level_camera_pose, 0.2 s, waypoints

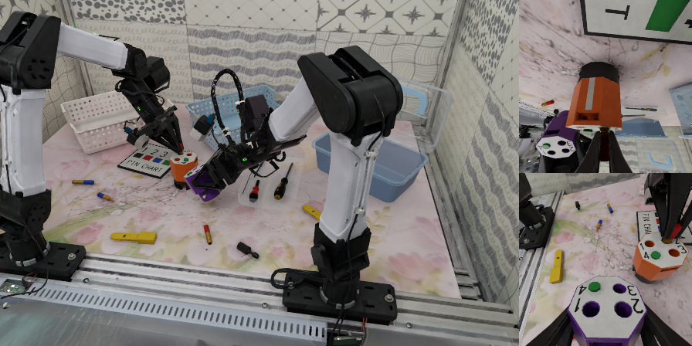R -127 540 735, -82 55 15, 27 14 95, 64. L -205 539 853, 53 82 -20, 32 3 95, 10. Camera 638, 0 59 81, 100 0 0
R468635434418555515527514595064 L449635463553582480532503595010

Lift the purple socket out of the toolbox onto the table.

R459628434409538513517508598050 L449635463553582480532503595000
